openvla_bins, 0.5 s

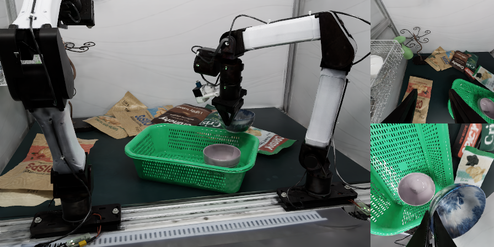R 129 -8 977, 4 81 59, 53 -52 67, 6. L -289 -265 877, -10 18 98, 99 -5 12, 56. Camera 507, 0 -93 -36

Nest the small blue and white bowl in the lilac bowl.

100 157 107 129 133 130 0 128 128 128 128 128 128 162
